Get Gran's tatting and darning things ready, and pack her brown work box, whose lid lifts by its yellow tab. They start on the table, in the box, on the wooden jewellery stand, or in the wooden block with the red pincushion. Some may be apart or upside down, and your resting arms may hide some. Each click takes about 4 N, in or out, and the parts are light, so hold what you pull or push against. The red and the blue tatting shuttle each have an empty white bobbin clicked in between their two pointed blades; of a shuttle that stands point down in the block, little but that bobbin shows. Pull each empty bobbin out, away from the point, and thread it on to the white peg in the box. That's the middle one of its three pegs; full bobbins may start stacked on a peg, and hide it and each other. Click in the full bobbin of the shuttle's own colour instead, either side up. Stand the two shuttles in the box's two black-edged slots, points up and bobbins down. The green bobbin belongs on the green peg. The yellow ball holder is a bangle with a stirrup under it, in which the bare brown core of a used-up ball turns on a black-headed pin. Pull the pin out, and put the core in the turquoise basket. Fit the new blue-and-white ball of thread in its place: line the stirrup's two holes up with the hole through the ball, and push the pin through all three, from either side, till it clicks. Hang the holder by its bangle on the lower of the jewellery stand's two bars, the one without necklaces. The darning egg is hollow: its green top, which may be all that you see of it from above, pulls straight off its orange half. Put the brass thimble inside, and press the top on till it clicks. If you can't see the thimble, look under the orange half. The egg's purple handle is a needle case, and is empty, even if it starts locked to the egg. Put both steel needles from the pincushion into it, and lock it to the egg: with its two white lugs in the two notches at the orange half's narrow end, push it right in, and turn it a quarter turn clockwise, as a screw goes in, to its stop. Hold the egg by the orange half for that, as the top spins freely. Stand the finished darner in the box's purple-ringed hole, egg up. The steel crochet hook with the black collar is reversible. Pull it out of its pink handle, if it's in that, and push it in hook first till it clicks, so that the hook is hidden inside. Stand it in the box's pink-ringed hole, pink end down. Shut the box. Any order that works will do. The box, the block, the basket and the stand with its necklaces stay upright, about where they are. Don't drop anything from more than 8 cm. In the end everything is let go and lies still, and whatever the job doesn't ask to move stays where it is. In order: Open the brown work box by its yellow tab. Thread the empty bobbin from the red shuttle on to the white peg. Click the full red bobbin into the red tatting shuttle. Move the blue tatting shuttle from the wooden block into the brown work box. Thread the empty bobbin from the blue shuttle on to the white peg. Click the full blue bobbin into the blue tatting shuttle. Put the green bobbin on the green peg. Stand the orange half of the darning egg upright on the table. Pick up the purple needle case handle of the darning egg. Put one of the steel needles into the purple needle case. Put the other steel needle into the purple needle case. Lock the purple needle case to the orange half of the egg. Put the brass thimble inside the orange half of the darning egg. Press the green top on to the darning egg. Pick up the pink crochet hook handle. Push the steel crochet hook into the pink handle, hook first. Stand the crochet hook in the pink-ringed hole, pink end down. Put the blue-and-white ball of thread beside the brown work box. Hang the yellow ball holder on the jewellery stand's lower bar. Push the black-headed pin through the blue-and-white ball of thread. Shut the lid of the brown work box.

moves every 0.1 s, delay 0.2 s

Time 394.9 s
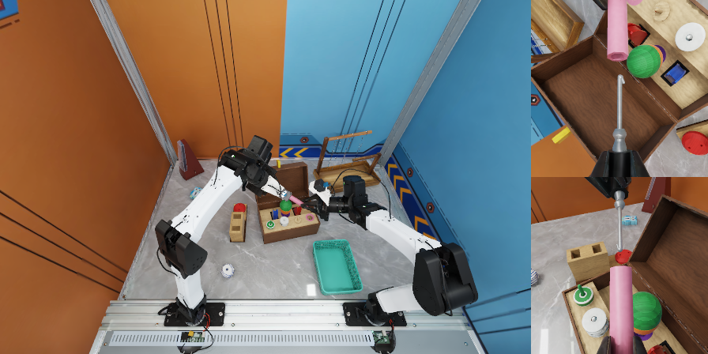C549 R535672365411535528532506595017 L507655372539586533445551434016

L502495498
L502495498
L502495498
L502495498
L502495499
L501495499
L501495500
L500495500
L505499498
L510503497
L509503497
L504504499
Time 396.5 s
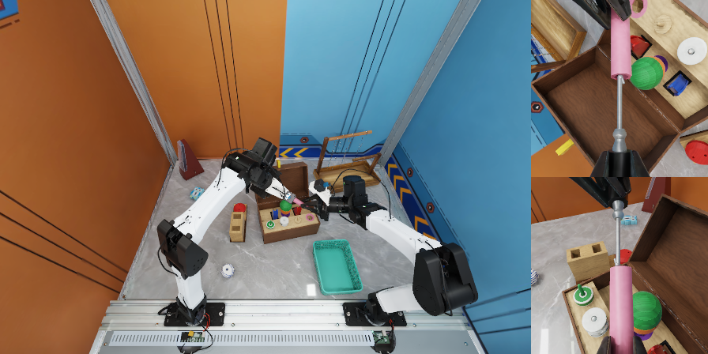C549 R535672365411535528532506595017 L511656371541585533444552435016

L497500501
L497500501
L497500501
L497501500
L497501500
L497500500
L497498501
L497498501
L497498500
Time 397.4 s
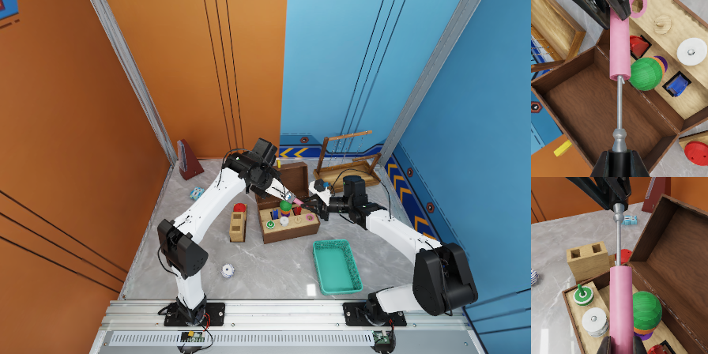C549 R535672365411535528532506595017 L511657371541585533445551434016

L497498500
L497498501
L497498500
L497498500
L497498501
L497498500
L497498500
L497498500
L497498500
L497498501
L499499501
L502500500
L505502500502499500490
L507503499
L505503499
L505500499
L505500499
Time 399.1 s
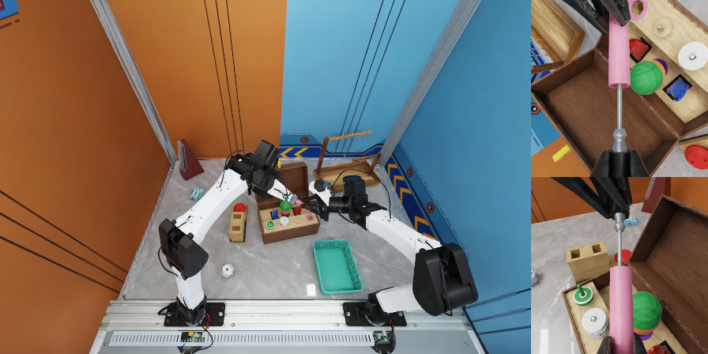C549 R535672365411535528532506595017 L513658371541585533445551434016

L504500499
L505501498
L505501499
L505501499
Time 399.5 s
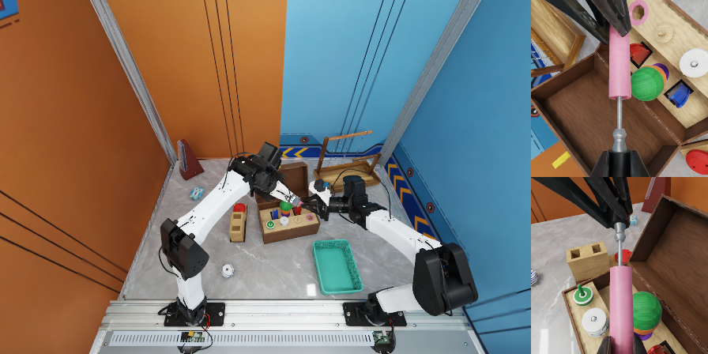C549 R535672365411535528532506595017 L515659370541585533445552435016

L505501499
L506502499
L506502499
L506503498
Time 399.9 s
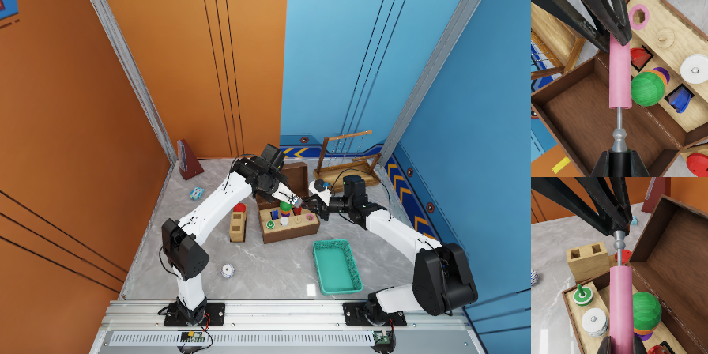C549 R535672365411535528532506595017 L516660369541585533445552435016

L506503498
L506504498500500500490
L504502499
L502501499
